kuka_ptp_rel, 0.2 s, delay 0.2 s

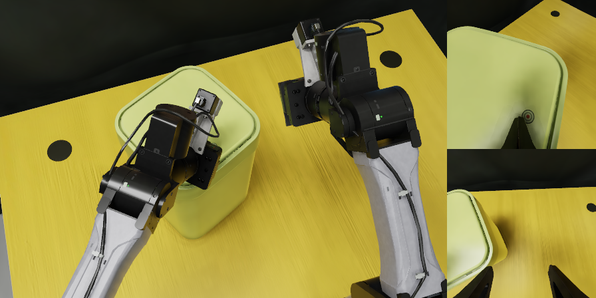R joints -2 84 118 -79 1 0, 337 -245 385, 69 -3 -72, -5 -100 0, 62. L joints -41 93 101 -49 4 3, 336 -74 305, 52 -53 -67, -72 -70 -1, 0. Camera -80 32 1054, 46 -16 -87, -32 -95 0

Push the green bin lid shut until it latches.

R: GRIP(61.6)
L: PTP_REL {A1 0.17, A2 0.29, A3 0.56, A4 -0.49, A5 0.39, A6 0.11}
